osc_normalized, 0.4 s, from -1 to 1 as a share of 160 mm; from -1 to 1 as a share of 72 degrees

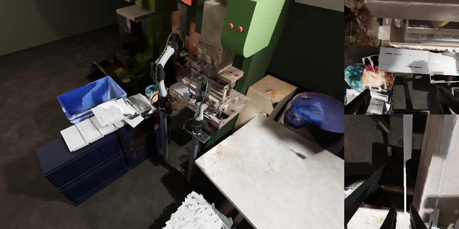R 194 -60 53, -3 10 -99, 100 5 -3, 20. L 276 248 318, 47 0 -88, 1 -100 1, 93. Camera -800 -731 1170, 49 50 -71, 71 -70 0

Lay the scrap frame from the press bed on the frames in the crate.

[0.005, 0.004, -0.041, 0.003, -0.003, 0.001, 0.57, 0.000, 0.000, 0.000, 0.000, 0.000, 0.000, -1.00]
